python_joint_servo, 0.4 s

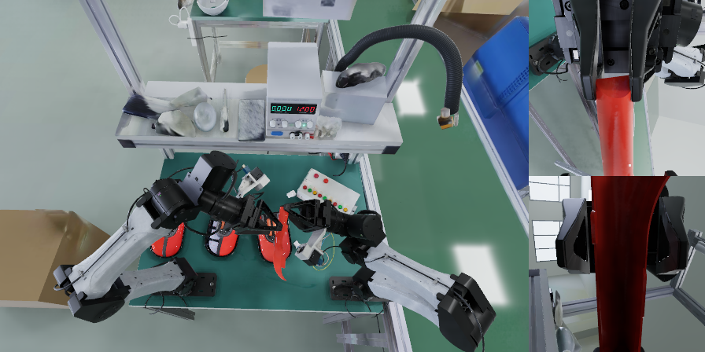R joints 43 51 18 64 -38 -77, 120 -20 358, 6 91 41, -15 -40 91, 18. L joints -48 61 80 -62 48 -53, 69 17 368, -21 -86 -46, -17 -44 88, 55. Camera -147 31 971, 50 1 -86, 2 -100 1
right.servo_j([0.758, 0.886, 0.306, 1.125, -0.672, -1.339])
right.gripper.move(0.018)
left.servo_j([-0.835, 1.060, 1.394, -1.086, 0.833, -0.917])
left.gripper.move(0.055)

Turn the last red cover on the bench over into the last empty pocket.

right.servo_j([0.756, 0.882, 0.309, 1.125, -0.670, -1.339])
right.gripper.move(0.012)
left.servo_j([-0.888, 1.061, 1.362, -1.003, 0.759, -1.001])
